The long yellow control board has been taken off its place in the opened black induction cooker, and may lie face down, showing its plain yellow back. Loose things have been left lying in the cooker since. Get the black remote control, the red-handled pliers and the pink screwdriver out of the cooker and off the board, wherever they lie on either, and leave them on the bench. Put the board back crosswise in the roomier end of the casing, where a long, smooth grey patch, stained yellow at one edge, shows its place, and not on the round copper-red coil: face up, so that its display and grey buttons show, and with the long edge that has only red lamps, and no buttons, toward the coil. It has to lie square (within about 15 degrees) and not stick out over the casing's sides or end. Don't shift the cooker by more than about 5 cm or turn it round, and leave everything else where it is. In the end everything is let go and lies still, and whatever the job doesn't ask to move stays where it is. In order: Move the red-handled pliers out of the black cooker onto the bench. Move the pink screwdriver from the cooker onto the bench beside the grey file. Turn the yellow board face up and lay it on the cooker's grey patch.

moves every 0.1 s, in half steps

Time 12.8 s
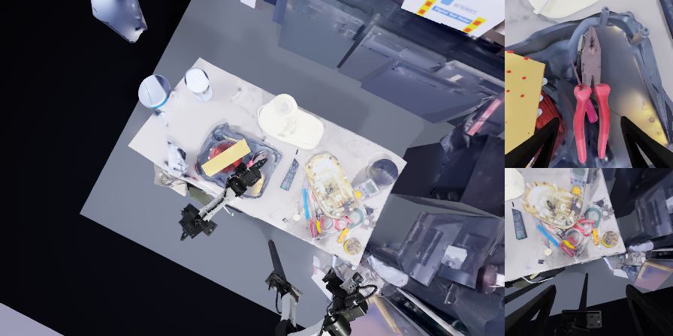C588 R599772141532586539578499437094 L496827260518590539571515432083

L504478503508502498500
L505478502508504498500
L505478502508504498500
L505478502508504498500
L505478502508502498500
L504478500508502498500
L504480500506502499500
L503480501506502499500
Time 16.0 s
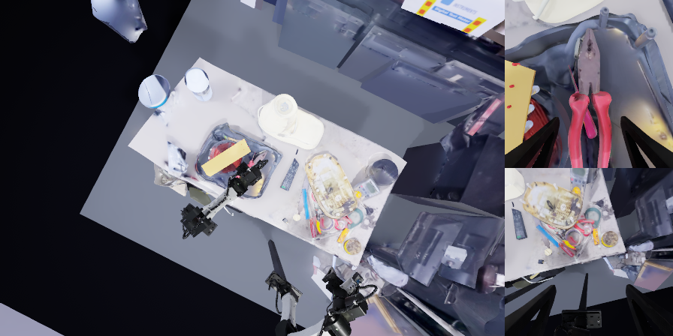C588 R599772141532586539578499437094 L498832262520588544571517432083

L498542505495498503500
L495536503495496503500
L495532503495496503500
L495530503496496505500
L494530501496498505500
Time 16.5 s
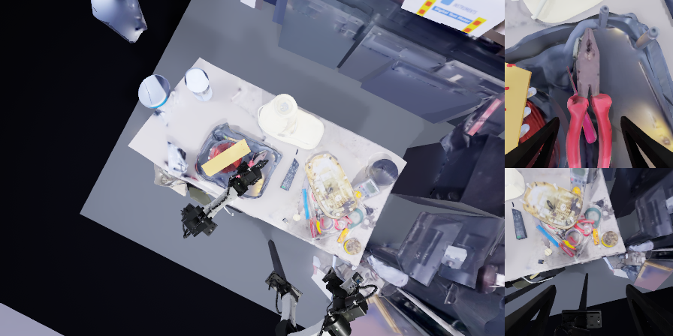C588 R599772141532586539578499437094 L499833262521587544571517432083

L494532501496498505500
L494532501496496505500
L494532501494496505500
L494530501494498505500
L494530501494498505500
L494530501493498504500
L494530501493498504500
L494530501493498504500
L494530501493498504500
L494530501493498504500
L494526501495498503500
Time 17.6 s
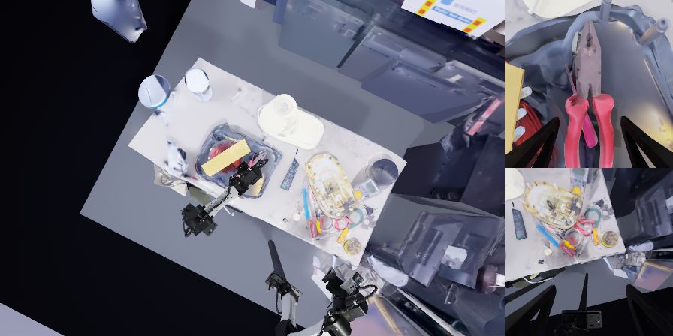C588 R599772141532586539578499437094 L498836262519588543571518432083

L497514499
L501506497
L501504497
L501504497
L501504497
L501504497
L499504498
L499504498
L499504498
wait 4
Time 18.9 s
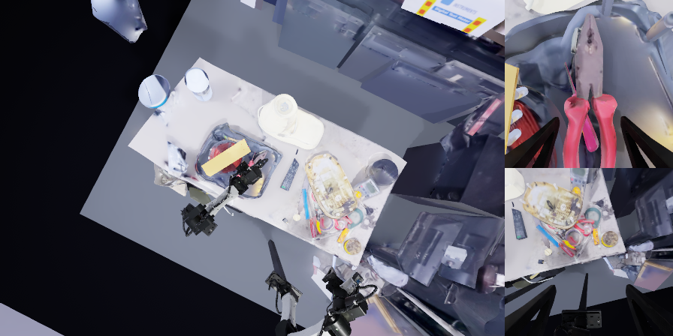C588 R599772141532586539578499437094 L498837263519588543571517432083

hold
hold
hold
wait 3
L499500498500498500460
L499500498500498500460
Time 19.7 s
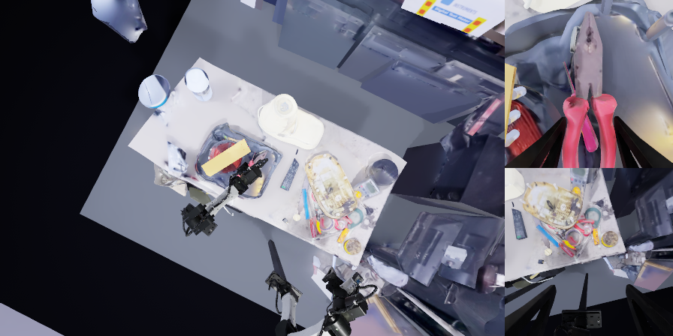C588 R599772141532586539578499437094 L498837262519589542571517432064

L499500498500500500460
L499500498501498502460
L499500498500498500460
L499500498500498500460
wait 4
L499486498
L499474498
L499452498
L499430498
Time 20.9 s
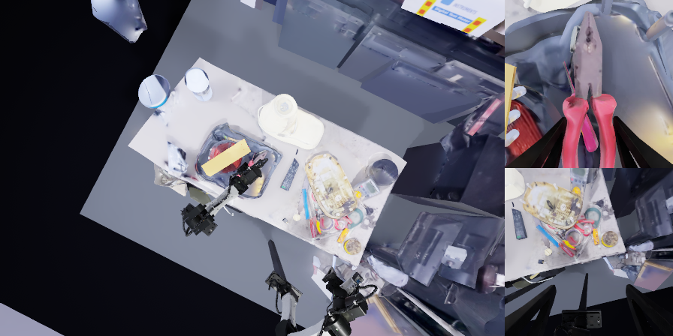C588 R599772141532586539578499437094 L498837262518589541572517432063

L500408500
L503390501
L507396505506502495490
L512406510511502490490
L513418511512502489490
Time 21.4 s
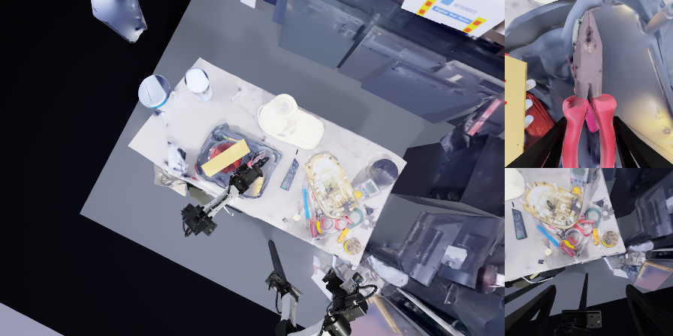C588 R599772141532586539578499437094 L495833260513592536571517432063

L516422514514502488490
L520420517515502485490
L524418519517502485490
L524418521518502482490
L525418523518502482490
L525418523518502482490
L525418523518502482490
L525418523518502482490
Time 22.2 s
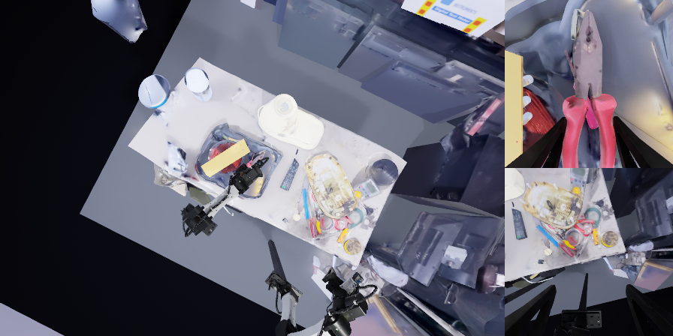C588 R599772141532586539578499437094 L494833259511593535571517431063

L525418523518502482490
L524424521517502485490
L519442515512502489490
L508472507506502495490
hold
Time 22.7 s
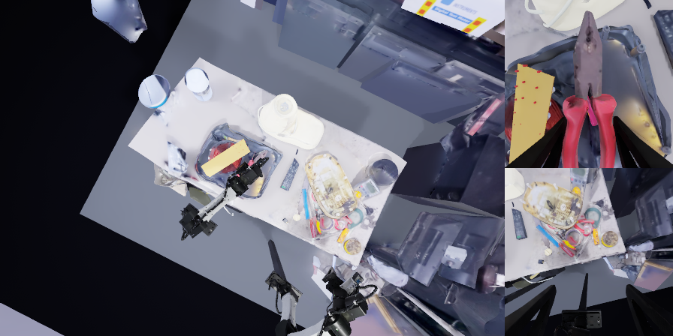C588 R599772141532586539578499437094 L498823262519589542572516433063

L499504498
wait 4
L472476519498500501490
L442450539496498500490
L422446554
L419450560498500496490
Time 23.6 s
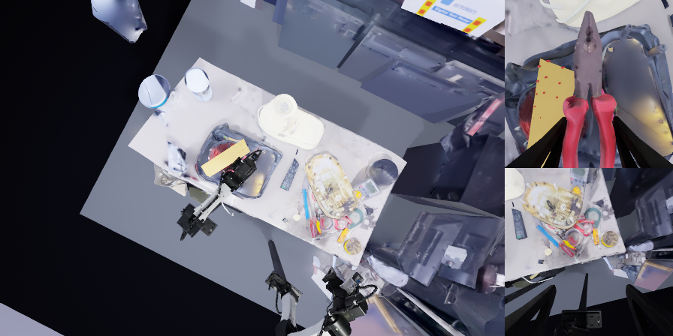C588 R599772141532586539578499437094 L488818269517590541575515436063

L428468548496504497490
L437488539492508497490
L440496540492510497490
L440496545494510497490
L465498532496510497490
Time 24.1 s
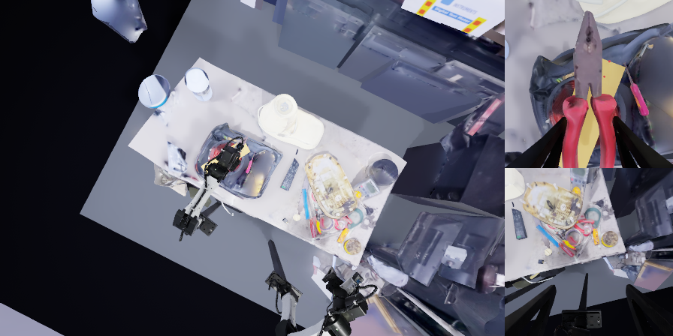C588 R599772141532586539578499437094 L472815279516590540577513438063

L467500533495510496490
L464506535494510497490
L451510545491508496490
L461516538492506497490
L461524538488506499490
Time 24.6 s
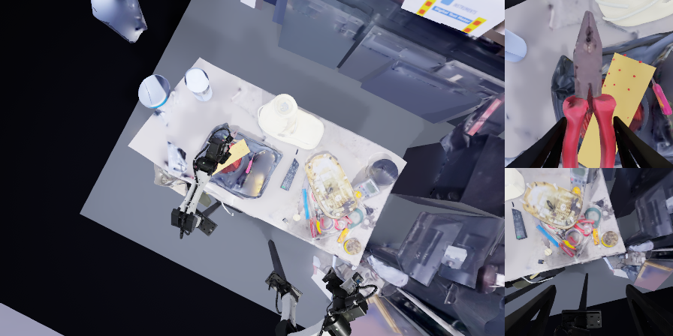C588 R599772141532586539578499437094 L460812287517590540578513439063

L462528535487510498490
L454524546487510496490
L463524537488508495490
L459524535489506497490
L461526534487508496490
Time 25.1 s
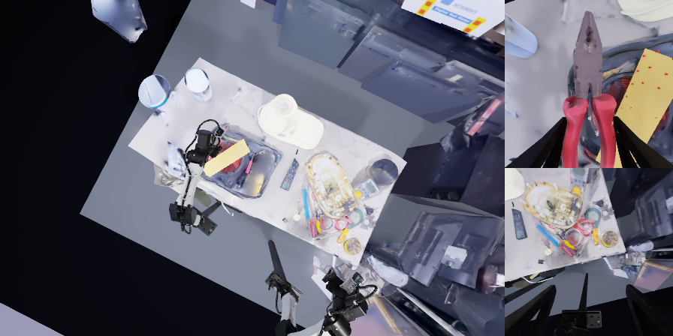C588 R599772141532586539578499437094 L450812295516591539579511440063

L452526543486508494490
L464528535487508493490
L460530532487508493490
L461530529486510494490
L454530542485508492490
